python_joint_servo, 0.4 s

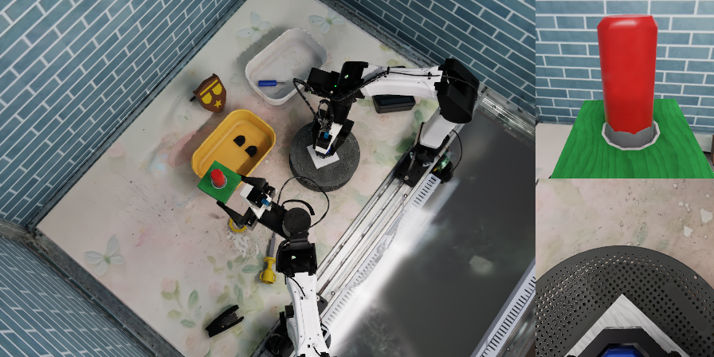R joints 20 91 65 -61 -39 -84, 228 -108 125, -18 61 -77, 97 26 -2, 49. L joints -46 59 38 20 -52 -2, 310 173 317, 99 10 0, 10 -99 2, 72. Camera 72 344 1417, 17 -21 -96, -79 -62 0
right.servo_j([0.349, 1.588, 1.128, -1.057, -0.688, -1.458])
right.gripper.move(0.049)
left.servo_j([-0.796, 1.022, 0.667, 0.349, -0.909, -0.026])
left.gripper.move(0.072)

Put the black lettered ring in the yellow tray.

right.servo_j([0.349, 1.574, 1.185, -1.163, -0.691, -1.457])
right.gripper.move(0.006)
left.gripper.move(0.031)
